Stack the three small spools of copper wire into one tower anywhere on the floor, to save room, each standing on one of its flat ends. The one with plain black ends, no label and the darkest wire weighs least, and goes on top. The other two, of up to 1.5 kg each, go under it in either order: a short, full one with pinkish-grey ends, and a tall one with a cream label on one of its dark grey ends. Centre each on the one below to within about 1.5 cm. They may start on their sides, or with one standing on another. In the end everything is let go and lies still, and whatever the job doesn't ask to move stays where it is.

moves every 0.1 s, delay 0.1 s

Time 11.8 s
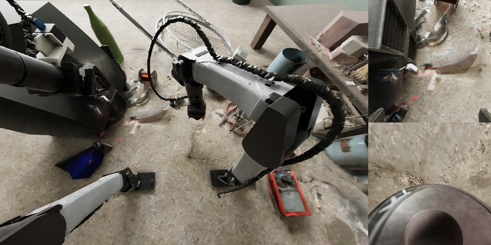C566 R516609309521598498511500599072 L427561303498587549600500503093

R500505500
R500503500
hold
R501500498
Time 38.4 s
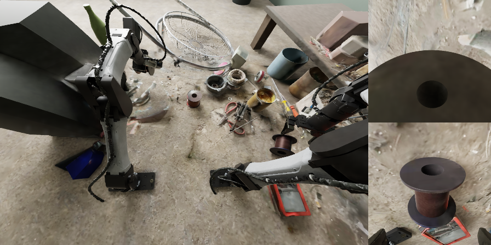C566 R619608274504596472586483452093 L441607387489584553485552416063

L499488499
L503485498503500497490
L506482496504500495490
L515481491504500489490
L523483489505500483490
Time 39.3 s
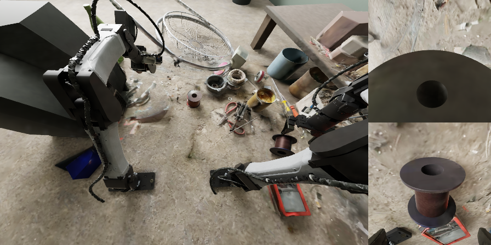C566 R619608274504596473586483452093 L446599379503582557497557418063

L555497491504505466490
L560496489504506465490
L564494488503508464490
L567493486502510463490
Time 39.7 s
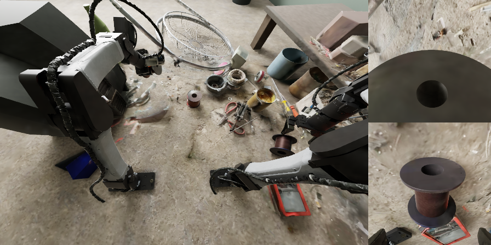C566 R619608274504596473586483452093 L455599373521578559513557419063

L568492486500512463490
L568491485499513462490
L568492483498514462490
L568492479496516462490
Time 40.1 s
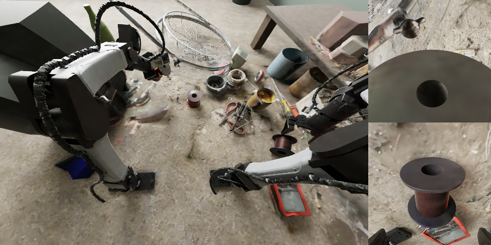C566 R619608274504596473586483452093 L468599368541571557526551418063

L569492476494518462490
L570491475493519462490
L570490472492521462490
L570489469491522463490
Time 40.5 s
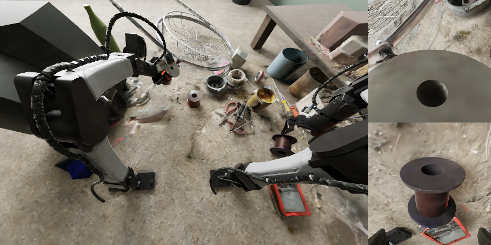C566 R619608274504596473586483452093 L480600363560561551534538414063

L569489467490524464490
L568491465489526464490
L566494463487528465490
L561500463486528468490
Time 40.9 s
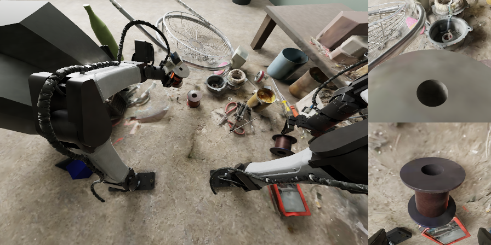C566 R619608274504596473586483452093 L494598358577548542534523409063

L550507466487526474490
L542518469486525478490
L536528471486523482490
L531536472485522485490
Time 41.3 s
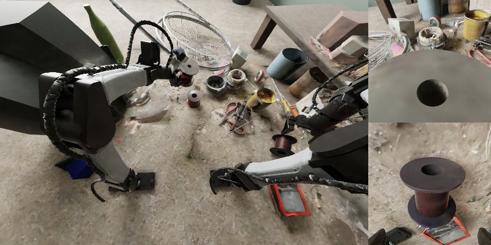C566 R619608274504596473586483452093 L505592353589534531527515405063

L528538473485521487490
L525535473487520488490
L523532474489519489490
L521531474490518490490
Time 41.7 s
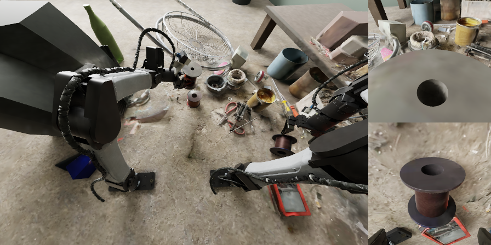C566 R619608274504596473586483452093 L509595352592530525524507403063

L520531475491518491490
L520534475491518492490
L519537474490518492490
L518537474490517493490
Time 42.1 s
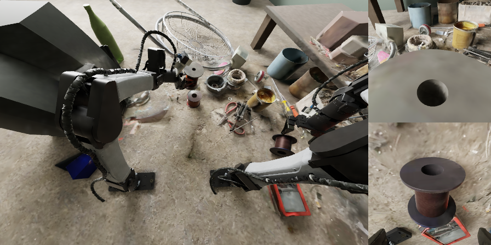C566 R619608274504596473586483452093 L511595351593528523522507403063

L516536475490517493490
L514533476490516493490
L513531477491516493490
L513530477491516494490
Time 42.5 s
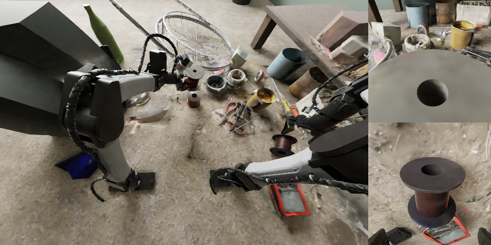C566 R619608274504596473586483452093 L512597350594527522521505402063

L513531477491516494490
L512530477491515495490
L509524479492513495490
L506514481493511496490
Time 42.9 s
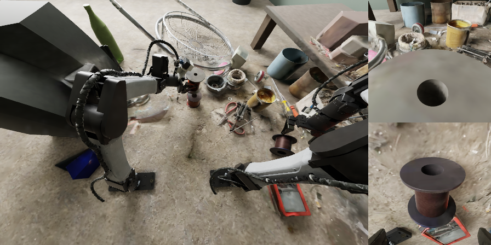C566 R619608274504596473586483452093 L514602349595526517517502401063

L503502486496510495490
L502492489499508495490
L501489491500507496490
L501491494500505497490
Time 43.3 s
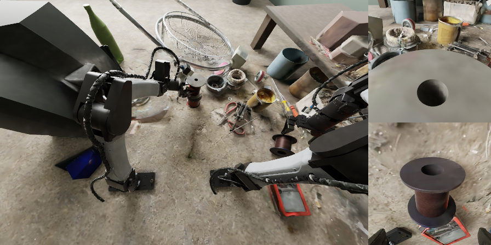C566 R619608274504596473586483452093 L515606346596525510511497401063

L500494497500503498490
L500495499
L500496501
L500497502
